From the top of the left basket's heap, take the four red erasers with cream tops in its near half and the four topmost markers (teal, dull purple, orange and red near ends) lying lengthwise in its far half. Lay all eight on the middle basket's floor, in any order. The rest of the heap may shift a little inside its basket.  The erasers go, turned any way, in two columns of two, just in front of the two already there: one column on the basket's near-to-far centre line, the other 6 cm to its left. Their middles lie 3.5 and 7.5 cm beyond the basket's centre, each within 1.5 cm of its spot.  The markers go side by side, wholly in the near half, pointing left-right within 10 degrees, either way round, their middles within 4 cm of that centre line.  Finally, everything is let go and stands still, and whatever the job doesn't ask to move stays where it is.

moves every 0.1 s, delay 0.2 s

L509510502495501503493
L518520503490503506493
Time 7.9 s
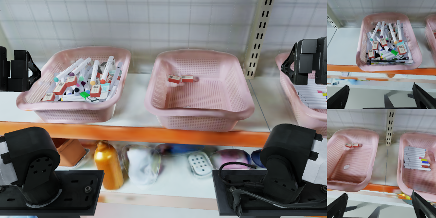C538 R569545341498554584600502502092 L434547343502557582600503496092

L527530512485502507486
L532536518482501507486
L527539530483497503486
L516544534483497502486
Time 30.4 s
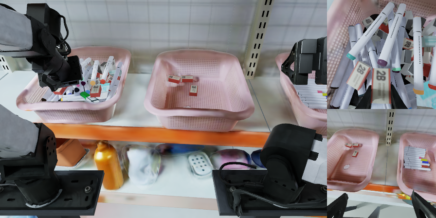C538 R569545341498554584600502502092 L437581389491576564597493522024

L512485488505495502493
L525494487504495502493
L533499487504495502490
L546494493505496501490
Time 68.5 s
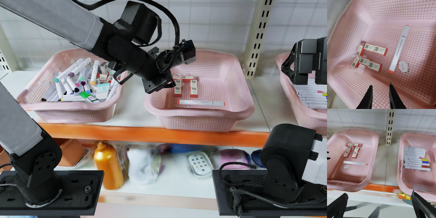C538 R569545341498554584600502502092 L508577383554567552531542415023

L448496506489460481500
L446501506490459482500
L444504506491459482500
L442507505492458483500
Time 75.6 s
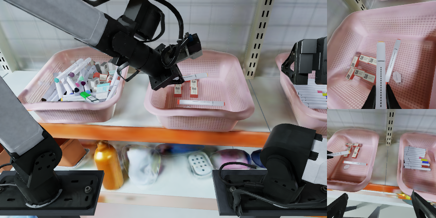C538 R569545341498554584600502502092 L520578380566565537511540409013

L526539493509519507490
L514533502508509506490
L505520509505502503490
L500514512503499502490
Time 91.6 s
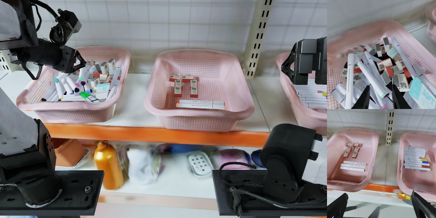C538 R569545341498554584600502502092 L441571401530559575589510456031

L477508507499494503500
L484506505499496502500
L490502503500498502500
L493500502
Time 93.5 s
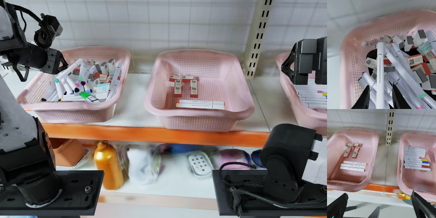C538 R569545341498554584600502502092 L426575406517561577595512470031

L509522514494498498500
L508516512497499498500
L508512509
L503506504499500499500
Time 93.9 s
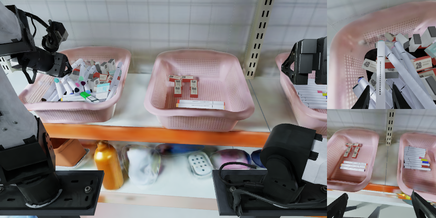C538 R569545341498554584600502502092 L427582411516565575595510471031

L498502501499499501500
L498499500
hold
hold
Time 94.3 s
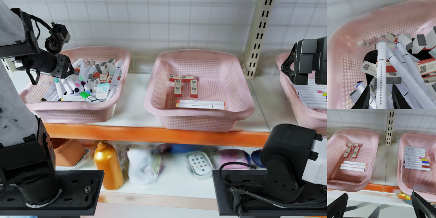C538 R569545341498554584600502502092 L427583412516565575595510471031

L502501499
L502501499
L502500499
L502501499
L502501499
L502501499
L502500499
L502500499
L502500499
L502501499
L502501499499501500493
L502501499499501500493
L502501499500501500486
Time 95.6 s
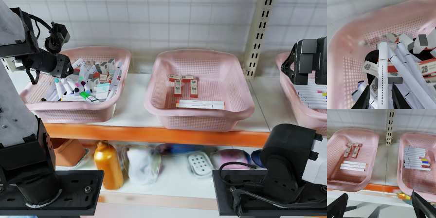C538 R569545341498554584600502502092 L427583412515565575595511472029

L502501499500501499486
L502501499500500499488
L502501499500500499491
L509490492503502496491
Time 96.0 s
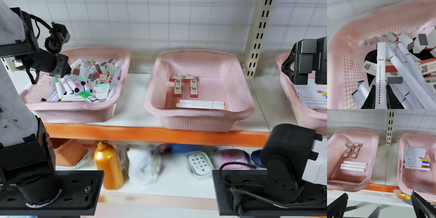C538 R569545341498554584600502502092 L427583412515565574595511471013

L515480486507504492495
L528472480509509493495
L539473476509514494495
L554482471506520497490
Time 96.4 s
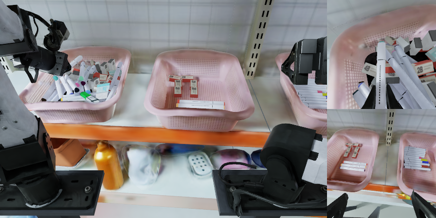C538 R569545341498554584600502502092 L428579411517561577595511470013

L566491468503524499490
L574498465501527501490
L573501465501527502490
L570506466500525504490
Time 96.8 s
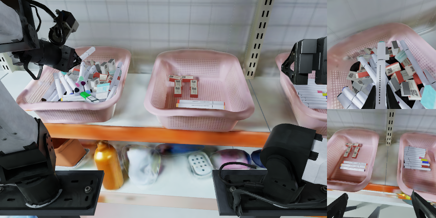C538 R569545341498554584600502502092 L443571404532556577588512454013

L567509467499524506490
L566502472501523506490
L566493477504523506490
L567496477503524505490
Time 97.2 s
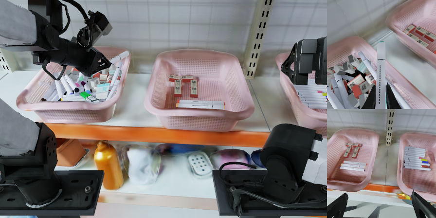C538 R569545341498554584600502502092 L467570395551557565570517431013

L568499478502524505490
L569502477502525504490
L570506474501526505490
L569509472502528503490
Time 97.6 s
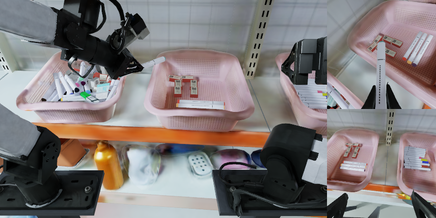C538 R569545341498554584600502502092 L494570385566559546542522412013

L569512470502530501490
L562527471500530501490
L557538472499530502490
L542545476499524503490
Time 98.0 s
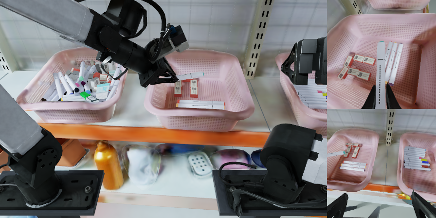C538 R569545341498554584600502502092 L514574378574561527516524404013

L531545478499519503490
L517537487500511504490
L508531494500506505490
L503520498500503503490
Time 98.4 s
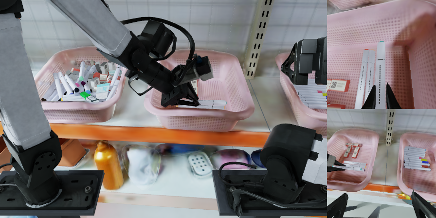C538 R569545341498554584600502502092 L527589372575566509492522403013

L502514500
L501506502500500501490
L499502504500499500490
L499500504
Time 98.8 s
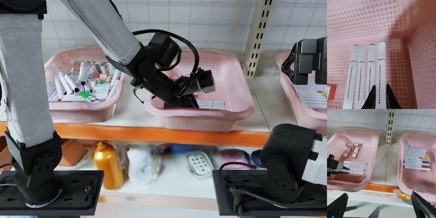C538 R569545341498554584600502502092 L528596371573568507489521403013

hold
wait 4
L499502500500500500514
L499502499500500500509
L499501499500500500506
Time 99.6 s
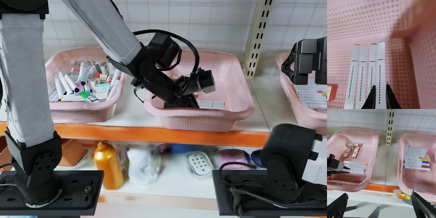C538 R569545341498554584600502502092 L528596372572569507489522403015

L499502498
L496485499501498500500
L493467500502497499500
L491455509501487498500
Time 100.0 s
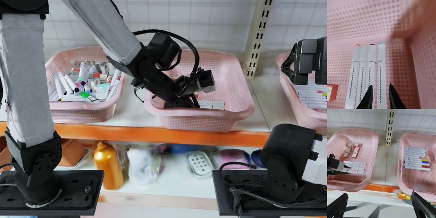C538 R569545341498554584600502502092 L528596372572569507489521403022

L492448522502477495500
L493456522498467496500
L492466515492461498500
L488481503489457500500
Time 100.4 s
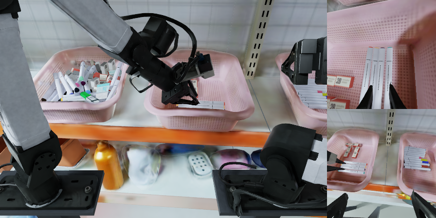C538 R569545341498554584600502502092 L526585375572567517501523403022

L486491493488456499500
L486493491490459498514
L486496490492463497514
L492488493496471496520
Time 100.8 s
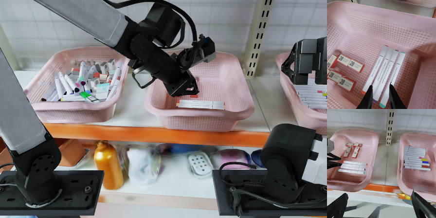C538 R569545341498554584600502502092 L524579375560570538541513410029

L498478497499478494514
L500477498500484495521
L504475499501489494515
L502486501501494497507
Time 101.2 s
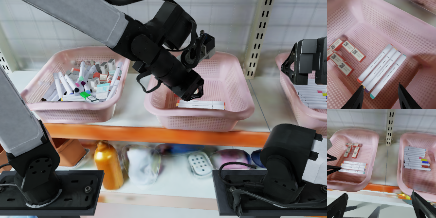C538 R569545341498554584600502502092 L524577373553572546558509419053

L499498503501497500500
L498500502
L498500501
hold
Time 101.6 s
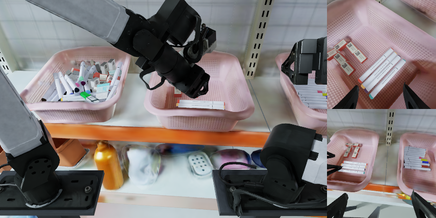C538 R569545341498554584600502502092 L525575373552570549562508422063

hold
hold
hold
hold
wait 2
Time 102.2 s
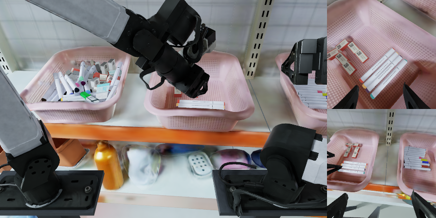C538 R569545341498554584600502502092 L524575374551570550563509423063

hold
hold
hold
hold
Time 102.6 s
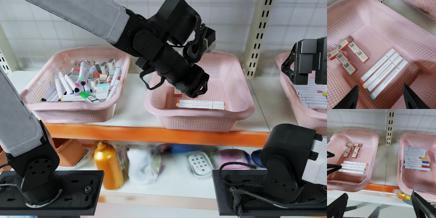C538 R569545341498554584600502502092 L524575374551570550563509423063

hold
hold
hold
hold
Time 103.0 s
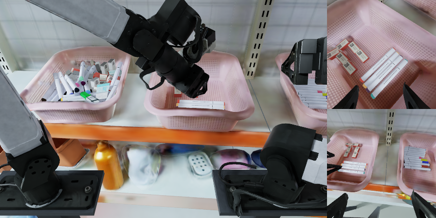C538 R569545341498554584600502502092 L524575374551570550563509423063

hold
hold
hold
